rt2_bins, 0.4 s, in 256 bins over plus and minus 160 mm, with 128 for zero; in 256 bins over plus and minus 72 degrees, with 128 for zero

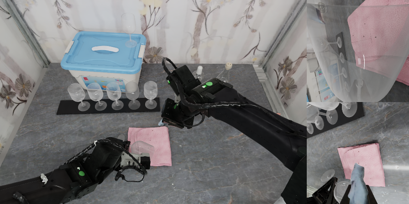R 319 -41 143, 19 38 -91, -19 -89 -41, 21. L 261 101 75, 72 -31 -63, -62 13 -77, 7. Camera -6 -2 712, 58 2 -81, 2 -100 -1

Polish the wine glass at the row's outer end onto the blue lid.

0 133 130 92 122 136 127 255 120 127 117 137 120 135 255
